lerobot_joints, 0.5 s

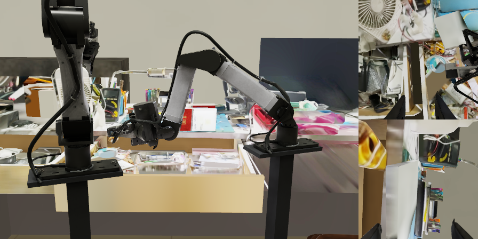R joints 63 146 71 63 59 -80, 366 84 25, 99 5 -11, 11 2 99, 68. L joints -7 68 70 -59 8 21, 294 254 244, 53 -19 -82, -47 -88 -10, 29. Camera -878 355 354, 92 -33 -23, -34 -94 0
{"right_j1.pos": 62.8, "right_j2.pos": 145.9, "right_j3.pos": 70.9, "right_j4.pos": 62.6, "right_j5.pos": 59.3, "right_j6.pos": -80.3, "right_grip.pos": 75, "left_j1.pos": -7.0, "left_j2.pos": 68.2, "left_j3.pos": 70.2, "left_j4.pos": -58.6, "left_j5.pos": 7.6, "left_j6.pos": 21.2, "left_grip.pos": 32}

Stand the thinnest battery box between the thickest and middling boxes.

{"right_j1.pos": 62.9, "right_j2.pos": 146.2, "right_j3.pos": 70.6, "right_j4.pos": 63.0, "right_j5.pos": 58.3, "right_j6.pos": -80.7, "right_grip.pos": 75, "left_j1.pos": -7.0, "left_j2.pos": 68.2, "left_j3.pos": 70.2, "left_j4.pos": -58.6, "left_j5.pos": 7.6, "left_j6.pos": 21.2, "left_grip.pos": 31}
